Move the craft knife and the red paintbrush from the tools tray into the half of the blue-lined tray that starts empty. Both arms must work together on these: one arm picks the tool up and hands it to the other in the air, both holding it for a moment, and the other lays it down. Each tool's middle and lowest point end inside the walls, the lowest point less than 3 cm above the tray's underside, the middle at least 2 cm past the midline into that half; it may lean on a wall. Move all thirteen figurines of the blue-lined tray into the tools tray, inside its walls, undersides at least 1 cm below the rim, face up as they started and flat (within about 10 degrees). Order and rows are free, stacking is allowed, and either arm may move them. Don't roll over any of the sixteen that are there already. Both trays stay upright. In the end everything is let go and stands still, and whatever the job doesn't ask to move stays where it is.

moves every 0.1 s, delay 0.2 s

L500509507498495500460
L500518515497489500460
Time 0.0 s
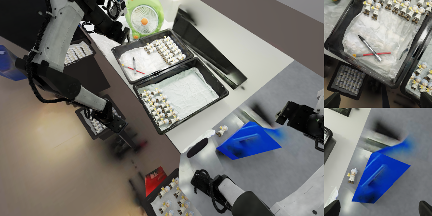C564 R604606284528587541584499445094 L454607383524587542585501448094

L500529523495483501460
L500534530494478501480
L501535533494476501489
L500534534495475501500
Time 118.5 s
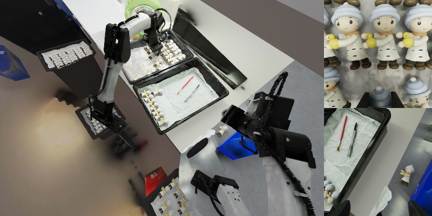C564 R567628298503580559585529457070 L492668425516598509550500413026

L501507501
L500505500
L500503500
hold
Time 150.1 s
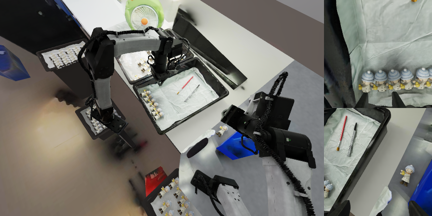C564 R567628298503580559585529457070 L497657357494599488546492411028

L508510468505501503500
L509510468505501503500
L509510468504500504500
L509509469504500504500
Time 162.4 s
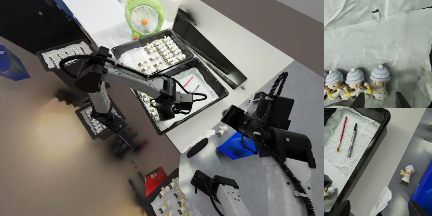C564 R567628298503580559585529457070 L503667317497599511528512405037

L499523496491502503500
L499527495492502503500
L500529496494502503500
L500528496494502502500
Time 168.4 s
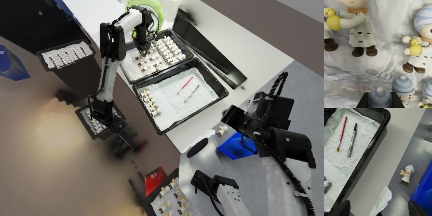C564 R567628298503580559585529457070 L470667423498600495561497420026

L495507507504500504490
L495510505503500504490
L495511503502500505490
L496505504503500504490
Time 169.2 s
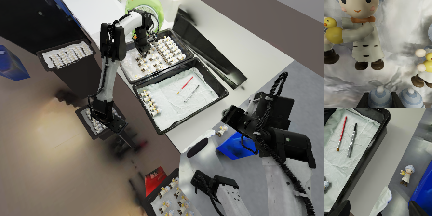C564 R567628298503580559585529457070 L470671424498600496561498421026

L494501503502500505490
L495501503502500504490
L496500502502499503490
L498501501
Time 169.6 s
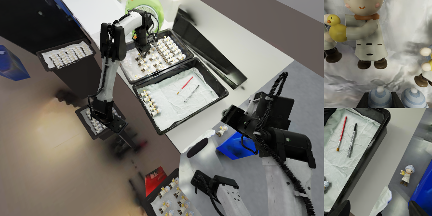C564 R567628298503580559585529457070 L469671425496600497561500421026

hold
hold
hold
L501498499
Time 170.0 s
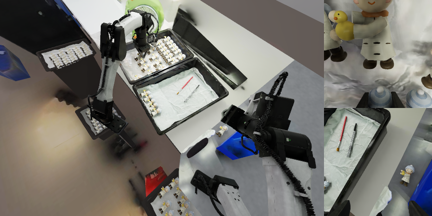C564 R567628298503580559585529457070 L468672425494600499561503421026

L501498500
L501498500
L501498500
L501498500
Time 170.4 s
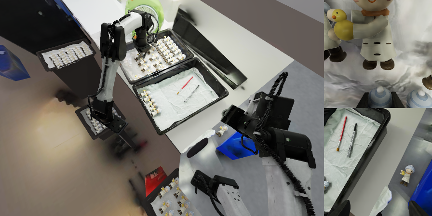C564 R567628298503580559585529457070 L468672425494600499561503421026

L501498500
L501498500500500499514
L501498500500501499514
L501498500500501499511
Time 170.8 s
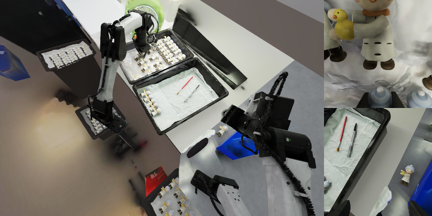C564 R567628298503580559585529457070 L468672425494600499561503421027

L501498500
L500498500
L500498500
L500486500
L500474500
L498458495503501499500
L496450489505501499500
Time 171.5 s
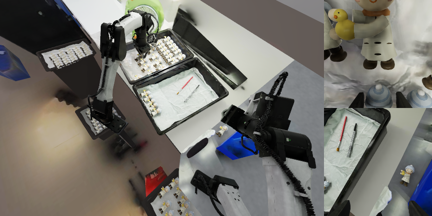C564 R567628298503580559585529457070 L468671426494600499561503421038

L497455472503502500500
L502456462503502501500
L510465456502503501500
L515474456501502502500
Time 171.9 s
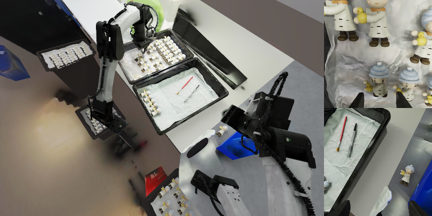C564 R567628298503580559585529457070 L468660423496600503561505421038

L514483457501501503500
L512486459501500503500
L511487459502499502500
L512487461504499501500
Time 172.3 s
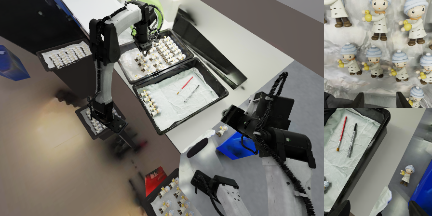C564 R567628298503580559585529457070 L473653408494600503556505418038

L512490461505498501500
L512492462506498501500
L512495463506498500500
L512497463507498500500
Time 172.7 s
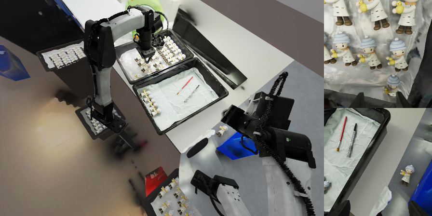C564 R567628298503580559585529457070 L477651393492600502554506416038

L512499464507498500500
L512501464507498499500
L512502465507498499500
L511503465507498499500
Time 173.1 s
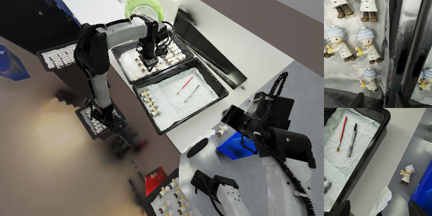C564 R567628298503580559585529457070 L481652379490599504552509415038

L512503465508498499500
L512504465507497499500
L512505465507497499500
L512505465507497499500
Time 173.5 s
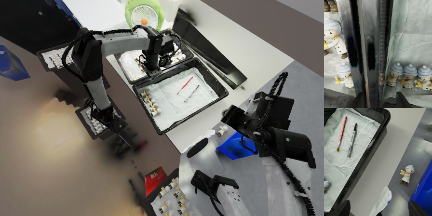C564 R567628298503580559585529457070 L485654365489599507549512414038

L511505465507497499500
L511505465507497498500
L511505465507496498500
L512505465506496498500
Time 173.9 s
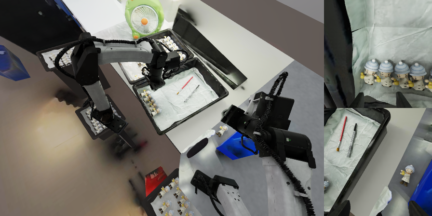C564 R567628298503580559585529457070 L489658351488599511546515413038

L512505465506496498500
L511506467506496498500
L507505478505495499500
L506506482504495500500
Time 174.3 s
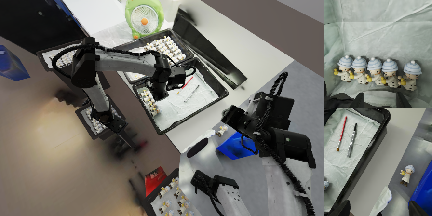C564 R567628298503580559585529457070 L493659338489598514545517412038

L505508486504495501500
L505509485504496501500
L506508485504498501500
L505506492504498500500
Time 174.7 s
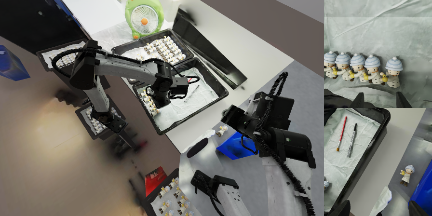C564 R567628298503580559585529457070 L495660330490598515546518413038

L504508498504497501500
L503509501503497501500
L502511501503498501500
L502512500503499500500
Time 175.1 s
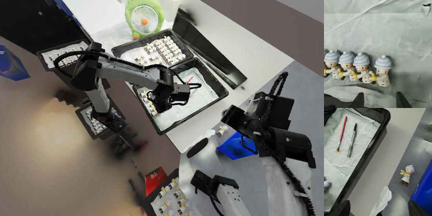C564 R567628298503580559585529457070 L496662326489598516547519414038

L501513499503500501500
L500514499503499501500
L500511500503499501500
L499509501503499502500
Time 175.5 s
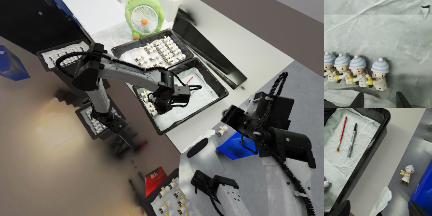C564 R567628298503580559585529457070 L497664325490598516547519414038

L499507502503499502500
L498506503503499502500
L499505503503499502500
L498505503503500502500
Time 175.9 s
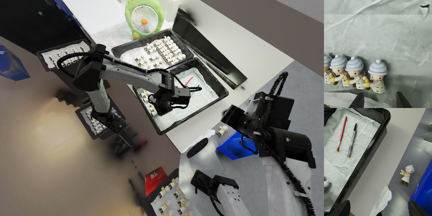C564 R567628298503580559585529457070 L497665325490598516547519414038

L498504502503500501500
L499503502
hold
hold
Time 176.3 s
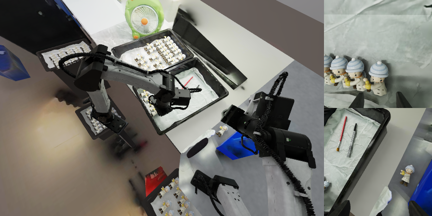C564 R567628298503580559585529457070 L497666325489598518547521415038

hold
hold
hold
L499505500
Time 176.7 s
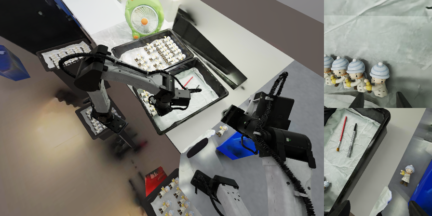C564 R567628298503580559585529457070 L497667325489598519547522415038

L498510500
L498514502
L499517503
L502512503
L503511503
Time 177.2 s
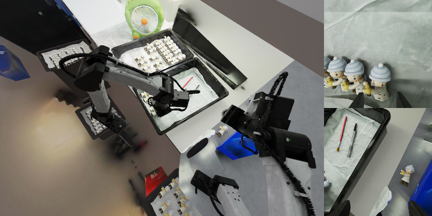C564 R567628298503580559585529457070 L496670325488597519547523415038

L503509503
L501510503
L501508504
L502508504
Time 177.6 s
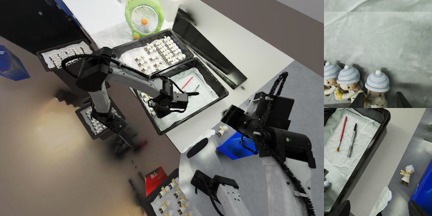C564 R567628298503580559585529457070 L496673325489597519547522415038

L502508505
L500509505
L500508505
L501505504
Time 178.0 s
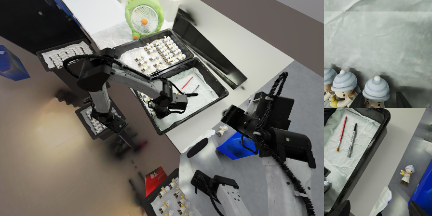C564 R567628298503580559585529457070 L496676326489597520548522415038

L502502503
L501501503
L500501503
L500501503
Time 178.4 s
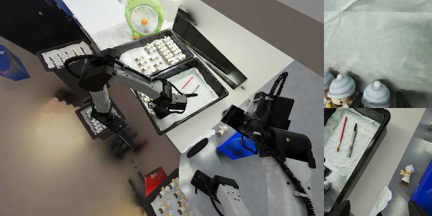C564 R567628298503580559585529457070 L496678326489597520548522415038

L500500503
hold
hold
hold
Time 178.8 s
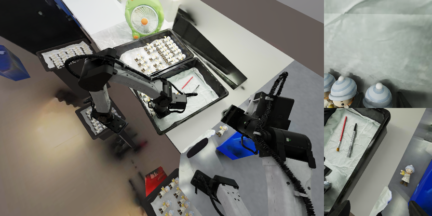C564 R567628298503580559585529457070 L496678327489598519548522415038

L500500500500500501476
L500500500500500500476
L500499500500500500486
L500499500500500500490
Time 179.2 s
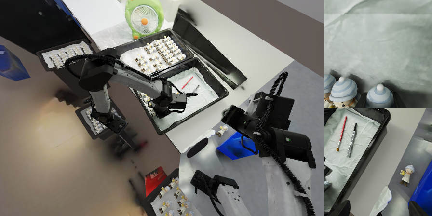C564 R567628298503580559585529457070 L496678327489597519547522415027

L500499500500499500490
L501499500500499500490
L504491500
L508484500
L507469502
L504457504
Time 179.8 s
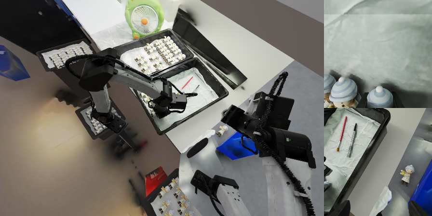C564 R567628298503580559585529457070 L496677327489597519547522415026

L495449513
L489441522
L484445530500499501490
L481452534
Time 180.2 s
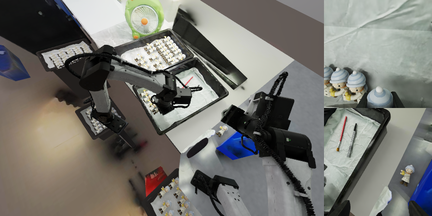C564 R567628298503580559585529457070 L500668329489598519549522415026

L478464535
L478470535500502502490
L480472536
L482472537500502499490
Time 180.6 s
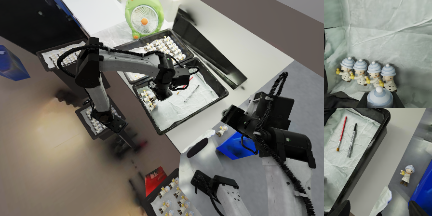C564 R567628298503580559585529457070 L495657342488598518552522417026

L483473538
L484475538501503498490
L484476537501503498490
L485477537501503498490
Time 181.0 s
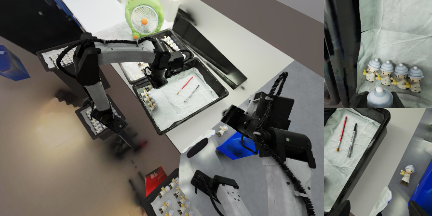C564 R567628298503580559585529457070 L490653355486598517554522419026

L485479538501503498490
L486482539501503499490
L486486539500503500490
L487490539500503501490
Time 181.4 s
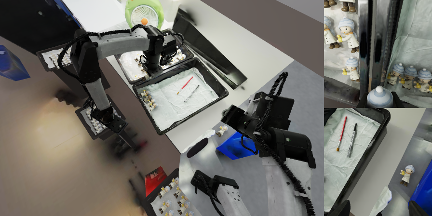C564 R567628298503580559585529457070 L485649368487598517556521420026

L488493539500503501490
L488493539500503501490
L489493541500503500490
L490494541500503500490
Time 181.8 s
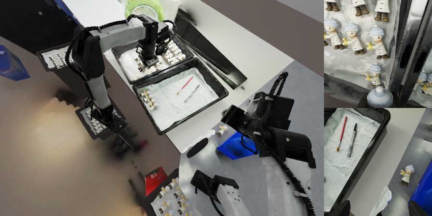C564 R567628298503580559585529457070 L480647382487598517557522421026

L490496541
L491497540
L491498540499502499490
L491499540
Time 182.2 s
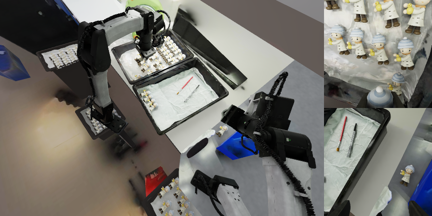C564 R567628298503580559585529457070 L475647397486597518557522421026

L492501540
L492502538499502499490
L493505538
L493506537499501499490
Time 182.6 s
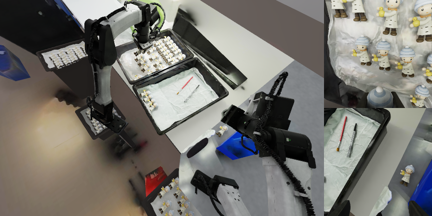C564 R567628298503580559585529457070 L471648411486597518558523422026

L492510536
L490513534
L489519529498501498490
L489524526498501498490
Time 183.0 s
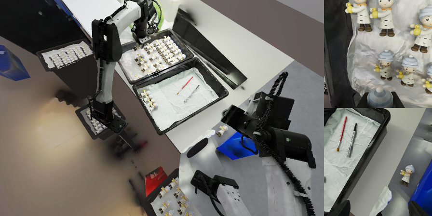C564 R567628298503580559585529457070 L467651425485597518559524423026

L495517516499501497490
L500517516500502497490
L503515517503502496490
L503518518503501496490
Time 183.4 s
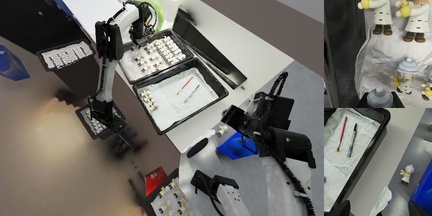C564 R567628298503580559585529457070 L461659431483597514559522423026

L503516516503501495490
L504518510501501496490
L506519506501501496490
L508519505501501496490
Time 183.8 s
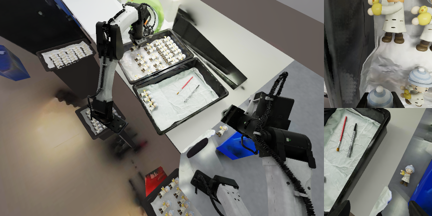C564 R567628298503580559585529457070 L460663435483597516559523423026

L509518504501501496490
L509513506501501496490
L509512506502501496490
L509513505501501496490
